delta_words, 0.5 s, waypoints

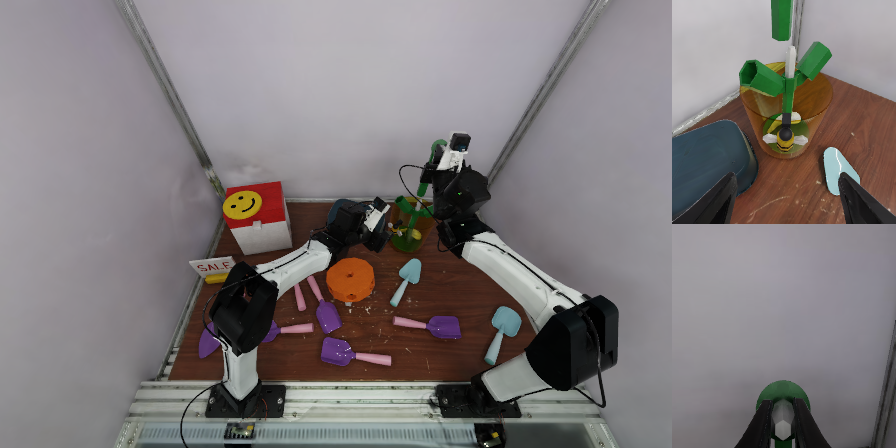R 274 359 551, 13 -22 97, 99 -1 -14, 14. L 141 597 482, 73 41 55, 61 -4 -79, 79. Camera 800, -1 77 64, 100 1 0

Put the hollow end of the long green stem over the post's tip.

R up 2 near 8 tipnear 3 cw 1 tipleft 1 close 14 L right 0 tipaway 0 open 1
